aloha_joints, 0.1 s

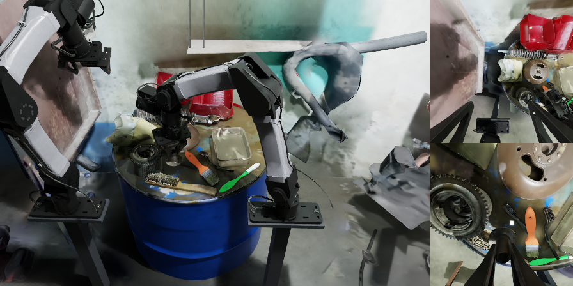R joints 64 107 82 -56 7 36, 176 26 90, 15 8 -99, 47 -88 0, 24. L joints -15 77 99 -85 -7 -14, 273 257 319, 46 0 -89, 1 -100 0, 92. Camera -614 -133 790, 77 3 -64, 3 -100 0
[-0.269, 1.339, 1.735, -1.487, -0.116, -0.250, 1.00, 1.125, 1.868, 1.430, -0.982, 0.116, 0.628, 0.26]

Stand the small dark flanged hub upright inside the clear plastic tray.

[-0.269, 1.339, 1.735, -1.487, -0.116, -0.250, 1.00, 1.124, 1.845, 1.420, -0.979, 0.106, 0.627, 0.14]
